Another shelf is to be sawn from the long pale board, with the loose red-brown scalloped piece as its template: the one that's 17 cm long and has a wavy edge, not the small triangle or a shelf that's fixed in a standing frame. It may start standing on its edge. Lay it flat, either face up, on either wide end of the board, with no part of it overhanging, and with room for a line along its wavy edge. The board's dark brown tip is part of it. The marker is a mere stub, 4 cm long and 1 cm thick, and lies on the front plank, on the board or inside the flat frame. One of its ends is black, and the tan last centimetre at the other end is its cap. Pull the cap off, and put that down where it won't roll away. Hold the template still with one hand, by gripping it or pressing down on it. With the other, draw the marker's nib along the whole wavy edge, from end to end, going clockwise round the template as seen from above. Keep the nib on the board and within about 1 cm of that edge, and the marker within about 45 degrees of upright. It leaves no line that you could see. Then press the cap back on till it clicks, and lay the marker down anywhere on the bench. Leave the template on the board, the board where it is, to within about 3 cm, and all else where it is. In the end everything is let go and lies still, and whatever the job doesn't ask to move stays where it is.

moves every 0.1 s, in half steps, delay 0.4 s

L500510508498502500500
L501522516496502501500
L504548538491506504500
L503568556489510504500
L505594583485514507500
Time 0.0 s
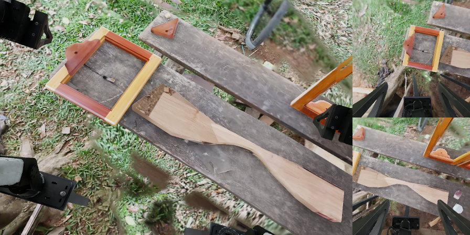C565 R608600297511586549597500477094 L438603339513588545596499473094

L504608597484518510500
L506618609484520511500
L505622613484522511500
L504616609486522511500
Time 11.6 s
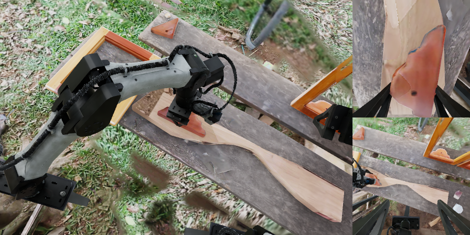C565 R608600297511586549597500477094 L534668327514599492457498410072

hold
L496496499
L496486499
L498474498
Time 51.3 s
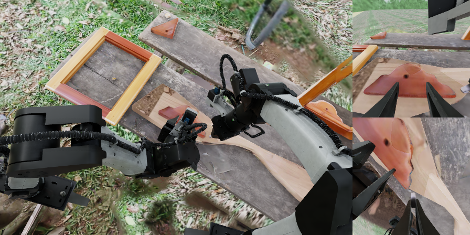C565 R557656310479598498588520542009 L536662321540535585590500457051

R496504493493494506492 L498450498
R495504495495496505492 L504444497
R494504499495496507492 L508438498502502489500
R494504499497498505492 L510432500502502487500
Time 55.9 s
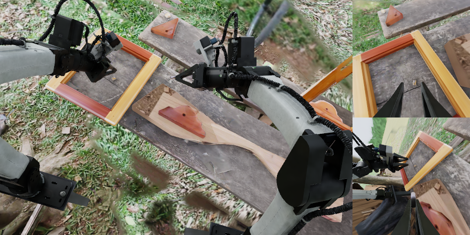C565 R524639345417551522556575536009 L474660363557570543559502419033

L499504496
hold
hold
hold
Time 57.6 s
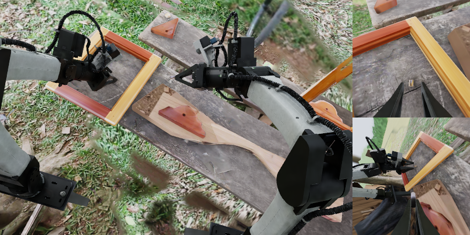C565 R524640345417551522555575537009 L474672361559571539557498418033

L500506502
hold
hold
hold
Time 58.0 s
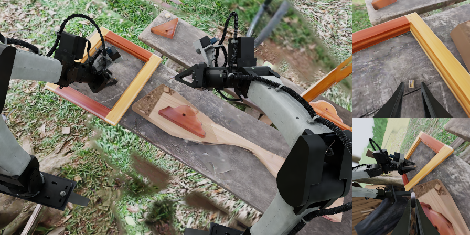C565 R524640345417551522555575537009 L474675361559571539557498418033

hold
L500502500500500502468
L500502500500500502468
L500502500500500502489
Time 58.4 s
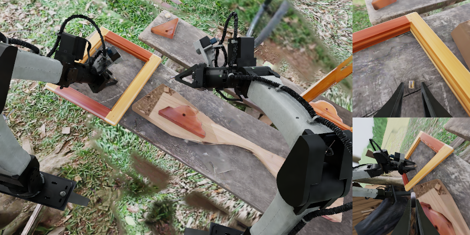C565 R524640345417551522555575536009 L474674361559571539557499418033

L500502500500500502492
L498502500500500502492
L498502500500500502492
L498494500
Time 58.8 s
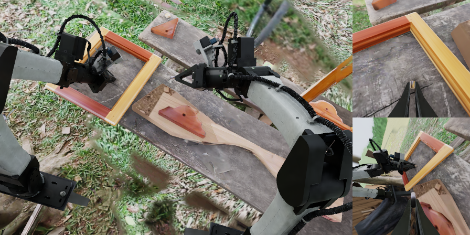C565 R524640345417551522555575536009 L474674361559571539557499418010

L498486500
L502462500
L504436499
L515406495504502497492
L528376496511508492492
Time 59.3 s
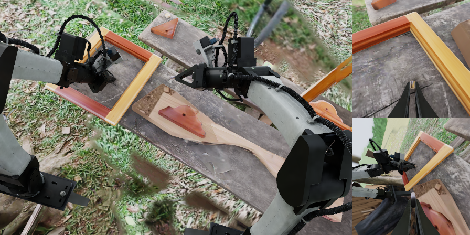C565 R524640345417551522555575536009 L474675361559571539556499417010

L551374490521518483492
L565386478524528479492
L585414466532544469492
L598430461543556463492
L606440458554564456492
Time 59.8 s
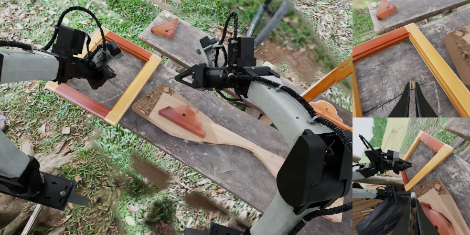C565 R524640345417551522555575536009 L477663361560568541555503416010

L610442459564570452492
L609442463564568454492
L605438464563564457492
L595428466557554462492
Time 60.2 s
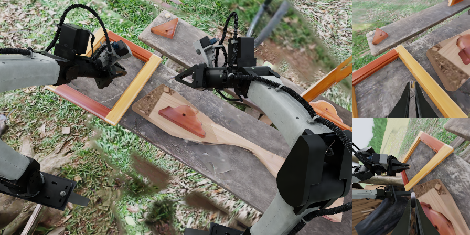C565 R524640345417551522555575536009 L491656355579551534533511406010

L583428469550546467492
L567432478538532474492
L555434489527522480492
L536444497520514486492
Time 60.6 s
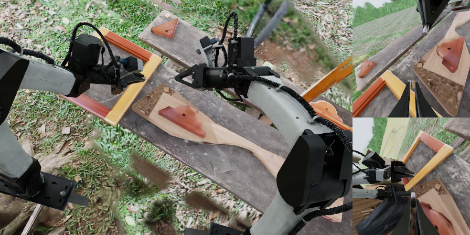C565 R524640345417551522555575536009 L504654350593531520511527405010

L523458501512508489492
L513470502507506493492
L511474502505506495492
L511476502505506495492
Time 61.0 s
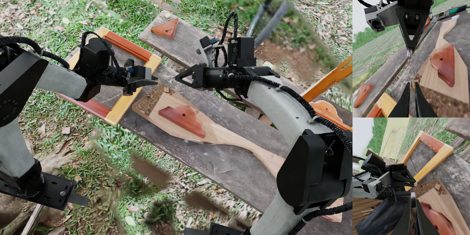C565 R524640345417551522555575536009 L512649347597521512503539408010

L511476502505506495492
L508480500503504495492
L506488499
L504492497
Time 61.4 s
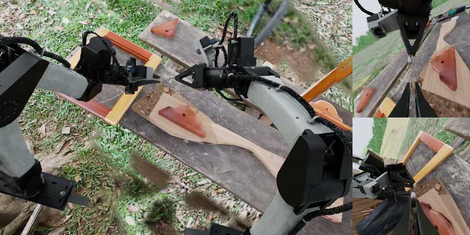C565 R524640345417551522555575536009 L513648348597520512503541409010

L502494500
L500496502
hold
hold
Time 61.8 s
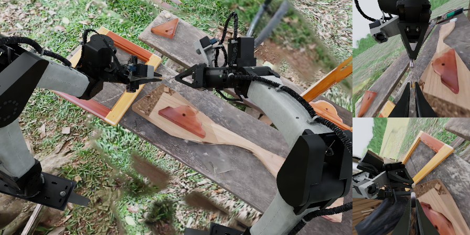C565 R524640345417551522555575536009 L514646347598518510501543410010

hold
hold
hold
L500498500
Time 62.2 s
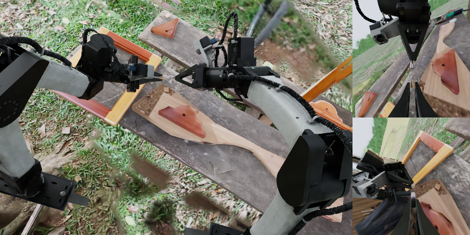C565 R524640345417551522555575536009 L514645348598518510501543410010

L502498500
L506498499
L510496498
L512494500
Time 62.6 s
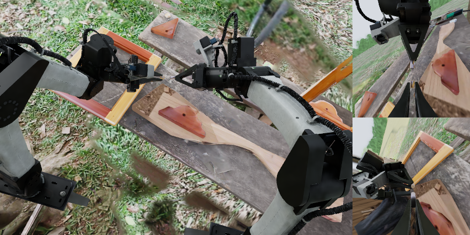C565 R524640345417551522556575536009 L514645347598518510501542409010

L513492502
L511494502
L509496504
L509496504
L511494502
L506496501
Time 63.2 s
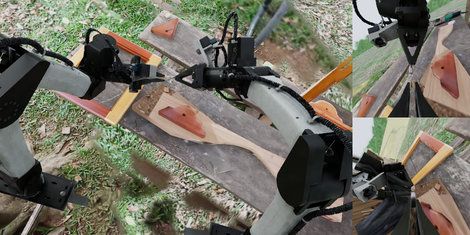C565 R524640345417551522556575536009 L516644346598517508500543410010

hold
hold
hold
hold
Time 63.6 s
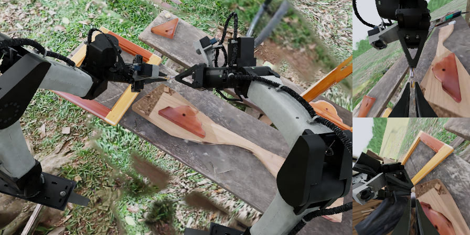C565 R524640345417551522556575536009 L518643346598517508500543410010

hold
hold
hold
hold
hold
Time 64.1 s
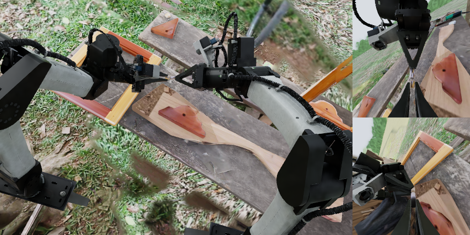C565 R524640345417552522556575536009 L518643346598517509501543410010

hold
hold
hold
L504496497502502498492
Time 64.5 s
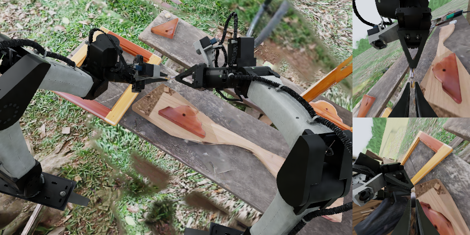C565 R524640345417552522556574536009 L518644347598518510501542409010

L507494494504504497492
L511492494
L513492495
L513490495
L515490495
L511492496
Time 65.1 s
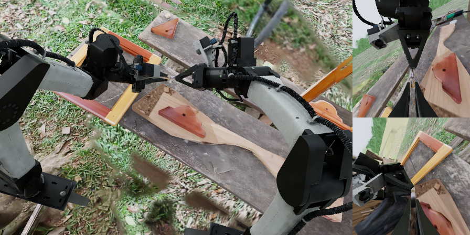C565 R524640345417552522556574536009 L518643346598518510501542409010

L509494496
R489508494498496500492 L518472486509510492492
R481518488494494499492 L527450474516516487492
R474528483492492500492 L536430464523524481492
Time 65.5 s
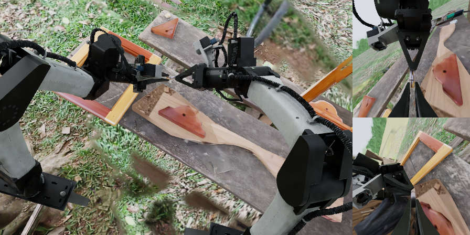C565 R525640345417552522556574536009 L519643346598518510501543410010

R465538477489490498492 L541410453530530476492
R457546470487488498492 L547390439537536470492
R448556464485486497492 L553370428544542464492
R450556465485486497492 L553372428542542465492
R450556465485486497492 L551374430542542465492
R450556465485486497492 L549374431542542465492
R450556465485486497492 L549374431544542464492
R450556465485486497492 L549374431544542464492
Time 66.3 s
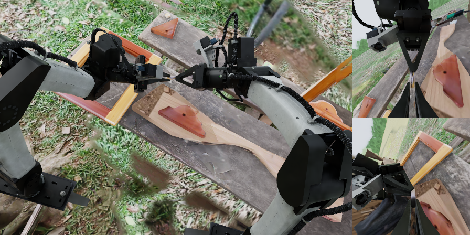C565 R525640345417552522556575536009 L519643346598518510501543410010

R450556465485486497492 L549374431544542464492
R450556465485486497492 L549374431544542464492
R450556465485486497492 L549374431544542464492
R465542477489490498492 L539406449531532473492
R479526486494494499492 L528436470521520481492
R491512494498498498492 L516470487511510492492
R505496503500500500492 L500502502498500500492
R504498501
R502498502
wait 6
R498498500500500500514
R498498500500500500514
R500500502500500500511
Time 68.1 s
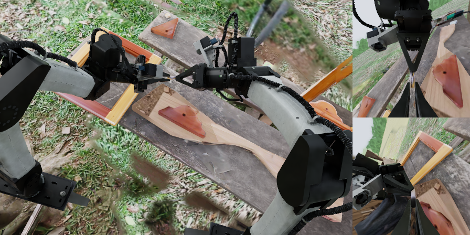C565 R525640345417552522556575536009 L519643346598518510501542409010

hold
hold
R500504500
R504502499
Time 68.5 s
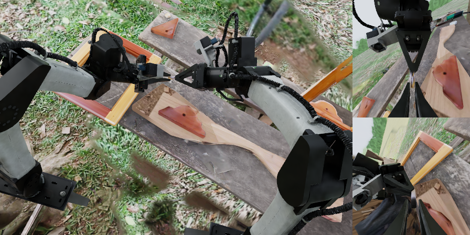C565 R525639345417551522556575536021 L520642346598518509501542409010

R510500498
R519492494500502500508 L487508505496496503492
R527484490500500500508 L475512507493492507492
R546462486502500500523 L446522515483482516492
R562442483502500500519 L417528523476472523492
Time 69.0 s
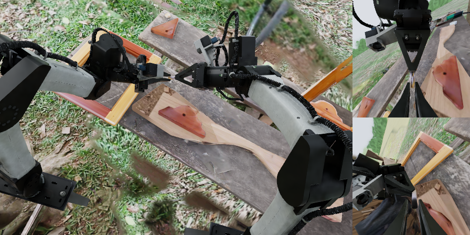C565 R525639345417551522556575536021 L520642346598518509501542409010

R569418480504500501512 L380540533466458534492
R570402473 L358560535456450544492
R563404467 L343580532445448550492
R555414462 L336594528438448554492
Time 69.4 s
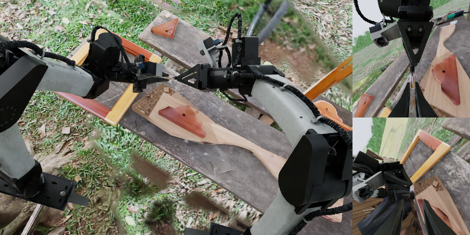C565 R531637344417552521556575535047 L513643349596524516506535407010

R534446465 L349598521439454549492
R516472468494496501500 L363592518444462544492
R503486473494498501500 L391592506456474536492
R500488480 L410602498461482528492
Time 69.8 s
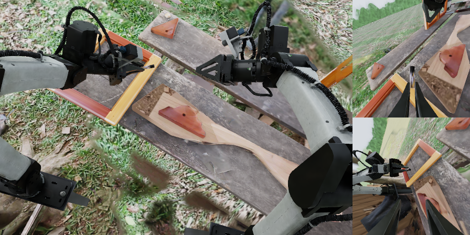C565 R542623344417551524556574537048 L490650357582548532528516405010

R501486485 L440608488470492521492
R502486487 L460600486480496514492
R502486487 L478574490492500510492
R500492492 L486562491497502507492
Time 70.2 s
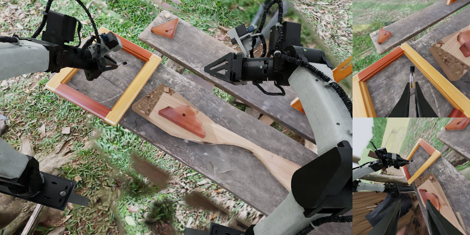C565 R543622342417551522556575536048 L474660361568565533542502409010

R501498496 L488552490
R502506498 L488548490
R502510500 L488540490
R502510500 L488538492
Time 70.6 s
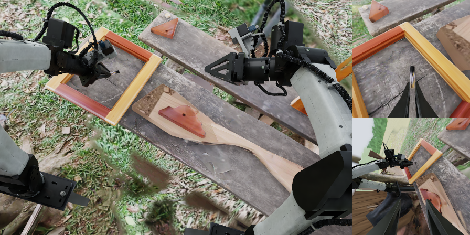C565 R543620340417551522555575537048 L471668360566569530543499410010

R502510500 L490534490
R502508500 L489532488
R500506502 L489532486
R500504502 L489532486
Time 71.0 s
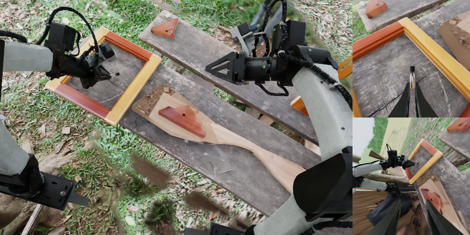C565 R543620340417551522555575537048 L471670361565569530542499409010

L489532486495502503492
L491526487
L494514493
L497504496
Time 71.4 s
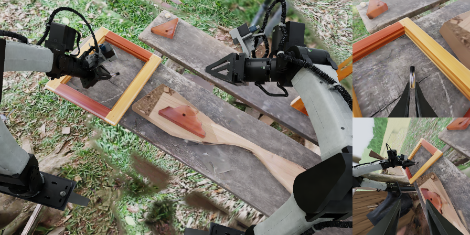C565 R543620340417551522555575536048 L471671361565569531542500409010

hold
hold
L500500498500500500524
L502500498500500500524
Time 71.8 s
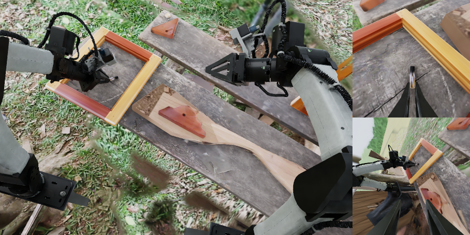C565 R543620340417551522555575536048 L470674359565571529542499409010

L502500498500500500518
hold
hold
hold
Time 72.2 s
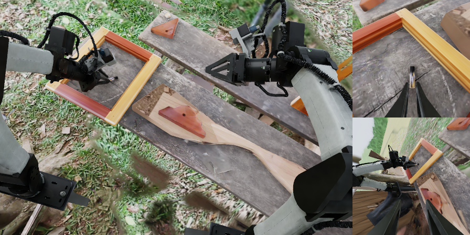C565 R543620340417551522555575536048 L470675359565571529542499409032

L500492500
L500486500
L500468502500500500510
L500450502500498500510
L500418502500498500513
L502390508504500499509
L502380510504500499505
L502390502
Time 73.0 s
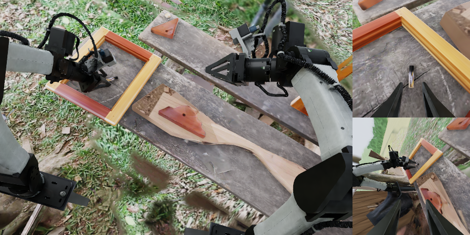C565 R543620340417551522555575536048 L469675358564571527542497409042

L500430492
L499460486494500499500
L500476488494500499500
L500478492
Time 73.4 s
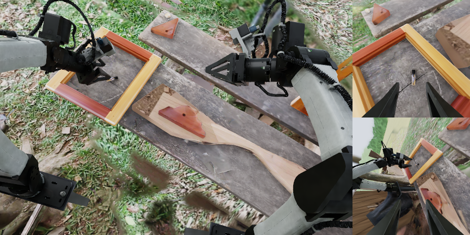C565 R543620340417551522555575536048 L470660361565570531542501409050

L501474496
L502474500
L502472502
L501476506
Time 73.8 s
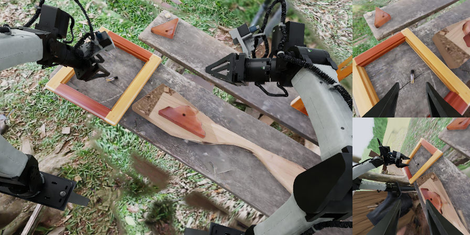C565 R543620340417551522555575536048 L470658359564571528542498409050

L503486504
L502496500
hold
hold
